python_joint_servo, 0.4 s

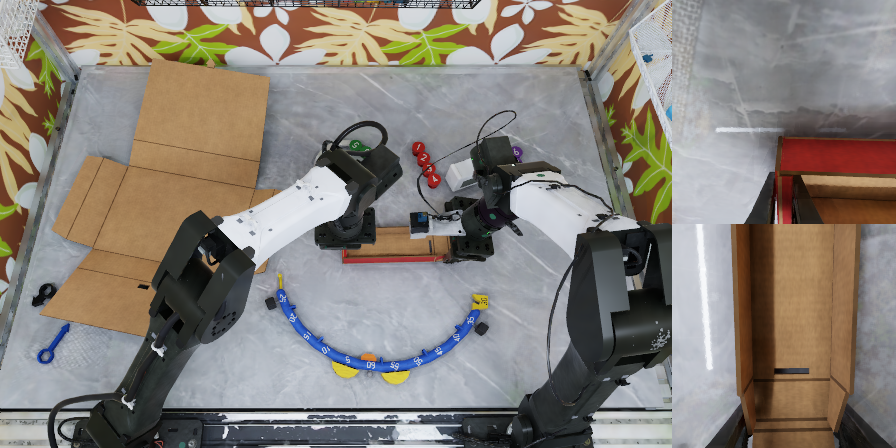R joints 7 107 67 -46 -18 -83, 331 -211 24, 1 31 -95, 100 2 1, 59. L joints -44 137 115 -67 0 -45, 331 -22 21, 0 0 -100, 0 -100 0, 8. Camera -4 -2 854, 41 -1 -91, -1 -100 0
right.servo_j([0.126, 1.870, 1.173, -0.801, -0.308, -1.455])
right.gripper.move(0.059)
left.servo_j([-0.774, 2.397, 2.005, -1.172, -0.007, -0.784])
left.gripper.move(0.008)

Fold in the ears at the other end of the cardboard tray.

right.servo_j([0.148, 1.872, 1.180, -0.792, -0.329, -1.421])
right.gripper.move(0.023)
left.servo_j([-0.776, 2.405, 2.015, -1.185, -0.014, -0.794])
left.gripper.move(0.000)
